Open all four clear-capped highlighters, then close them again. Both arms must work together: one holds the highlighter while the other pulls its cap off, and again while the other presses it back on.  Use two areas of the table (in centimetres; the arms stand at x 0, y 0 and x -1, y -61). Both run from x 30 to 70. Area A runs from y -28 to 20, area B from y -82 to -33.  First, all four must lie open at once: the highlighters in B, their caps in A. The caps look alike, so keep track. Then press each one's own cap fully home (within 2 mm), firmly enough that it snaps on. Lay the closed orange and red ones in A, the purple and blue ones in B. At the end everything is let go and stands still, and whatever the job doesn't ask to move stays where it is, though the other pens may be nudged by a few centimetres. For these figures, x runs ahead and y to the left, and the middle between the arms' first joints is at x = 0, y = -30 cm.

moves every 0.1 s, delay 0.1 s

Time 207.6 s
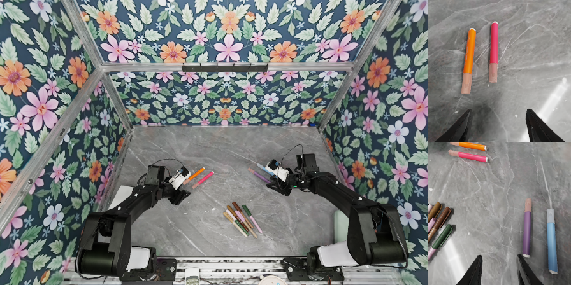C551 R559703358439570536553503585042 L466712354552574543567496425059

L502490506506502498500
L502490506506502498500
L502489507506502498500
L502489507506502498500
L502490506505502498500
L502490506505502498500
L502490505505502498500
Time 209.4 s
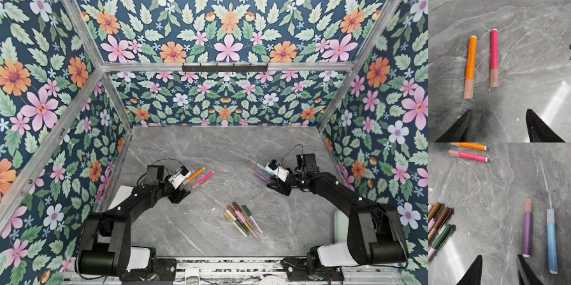C551 R559703358439570536553503585042 L466710355555571545565498424059

L500496501
L500497501
L500497501
L500497501
L500497501
L500497501
L500497501
L500497501
L500498501
hold
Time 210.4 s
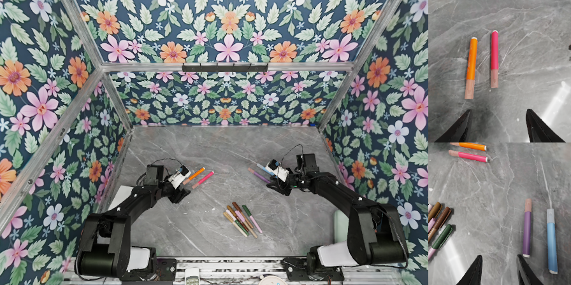C551 R559703358439570536553503585042 L466709355555570545565498424059

hold
hold
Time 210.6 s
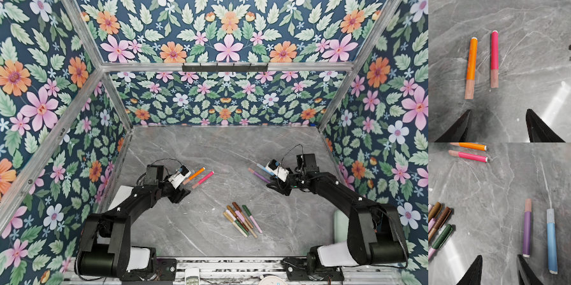C551 R559703358439570536553503585042 L466709355555570545565498424059

done
